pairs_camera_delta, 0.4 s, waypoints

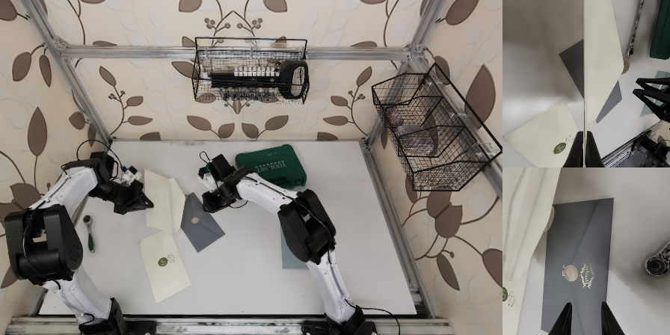R -144 134 947, -53 44 72, 70 -25 67, 26. L -325 120 892, 57 40 72, 79 -50 -34, 2. Camera 887, 0 -63 -78

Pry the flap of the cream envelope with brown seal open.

R: position x=-13 y=+5 z=+23 rotation rx=-0.1 ry=-1.3 rz=+6.8 grip=-1 | L: position x=-36 y=-11 z=+20 rotation rx=-1.5 ry=+7.2 rz=+5.4 grip=-2
